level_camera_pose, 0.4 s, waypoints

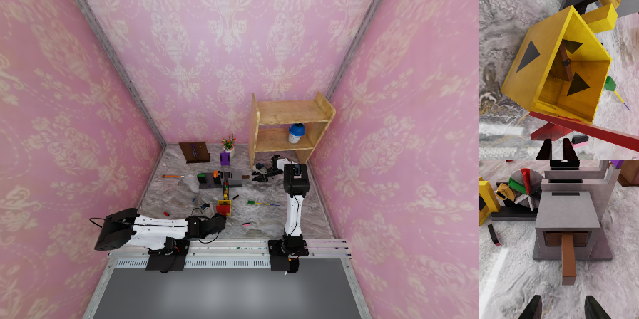R 96 842 514, -90 43 -3, -4 0 100, 38. L -84 834 244, 42 74 53, 67 -64 37, 11. Camera 898, 0 79 62, 100 0 0
R524710379410543497496500600038 L479709311542574553567436537011

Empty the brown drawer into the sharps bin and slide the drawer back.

R515713380411545497498503600037 L479709311542574553567436537010
